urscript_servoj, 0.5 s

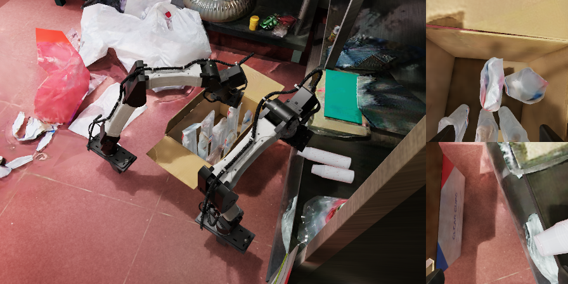R joints -13 76 99 -85 -7 -10, 272 -322 461, 48 0 -88, -2 -100 -1, 94. L joints -44 123 116 -58 -18 -45, 402 -38 303, 49 -4 -87, 6 -99 9, 69. Camera -335 -450 1314, 44 30 -84, 57 -82 1
servoj([-0.2281, 1.3351, 1.7309, -1.4795, -0.1144, -0.1781]) # right
rq_move(0) # right
servoj([-0.7693, 2.1529, 2.0166, -1.0195, -0.3147, -0.7878]) # left
rq_move(67) # left

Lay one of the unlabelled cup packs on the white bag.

servoj([-0.7421, 2.1794, 1.9415, -0.8964, -0.2670, -0.7523]) # left
rq_move(70) # left
